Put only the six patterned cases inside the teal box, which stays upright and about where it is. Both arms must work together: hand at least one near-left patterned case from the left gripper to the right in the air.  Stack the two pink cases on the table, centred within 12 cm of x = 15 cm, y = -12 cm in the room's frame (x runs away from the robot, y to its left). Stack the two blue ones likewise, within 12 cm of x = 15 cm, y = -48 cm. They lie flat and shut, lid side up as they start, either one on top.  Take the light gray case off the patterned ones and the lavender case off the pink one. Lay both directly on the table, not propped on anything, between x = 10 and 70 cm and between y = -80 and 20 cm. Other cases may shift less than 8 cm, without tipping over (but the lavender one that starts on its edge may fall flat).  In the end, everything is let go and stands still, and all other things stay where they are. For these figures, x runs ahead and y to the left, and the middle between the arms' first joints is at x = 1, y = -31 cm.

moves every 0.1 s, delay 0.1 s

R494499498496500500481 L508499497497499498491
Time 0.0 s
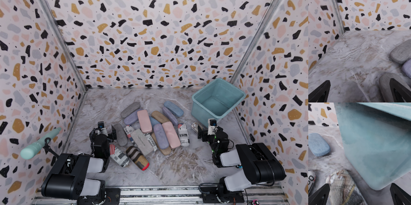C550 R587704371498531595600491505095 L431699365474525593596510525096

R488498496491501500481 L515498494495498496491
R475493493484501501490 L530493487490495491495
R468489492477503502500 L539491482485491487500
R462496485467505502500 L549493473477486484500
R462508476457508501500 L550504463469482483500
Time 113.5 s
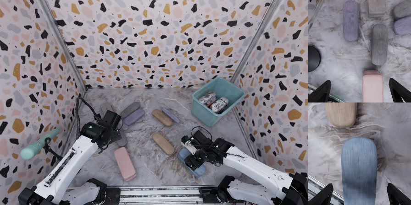C550 R555697320482596521577501564085 L445681337478589539589501546093

R510454489496501497500
R511466489495501496500
R510484489494501495500
R508492492495501496500
R506497494497501497500
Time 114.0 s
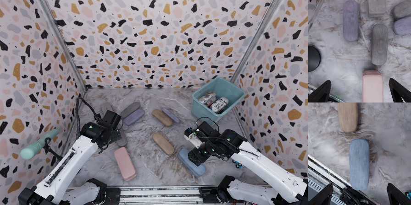C550 R557684319484597519577500564085 L445681337478589539589501546093

R503496496
R502496498
R501495499
R501495499
R501495499
R500495499
R500495500
R500495500
R500495500
R500495500
R500495500
R500496500
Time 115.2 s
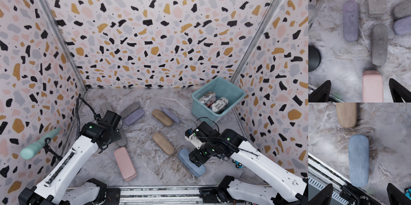C550 R557684318485597518577500563085 L445681337478589539589501546093

R501497499
hold
hold
hold
hold
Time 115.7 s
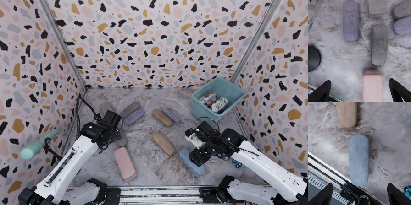C550 R558684318486597517578500563085 L445681337478589539589501546093

hold
hold
hold
hold
hold
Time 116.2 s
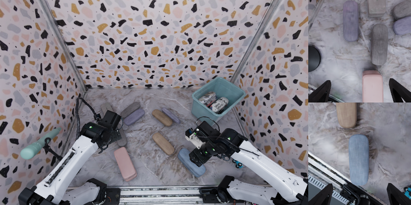C550 R558684318486597517578500563085 L445681337478589539589501546093

hold
hold
hold
hold
hold
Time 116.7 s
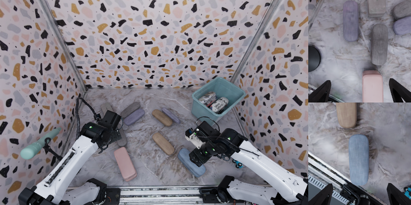C550 R558684318486597517578500563085 L445681337478589539589501546093

done
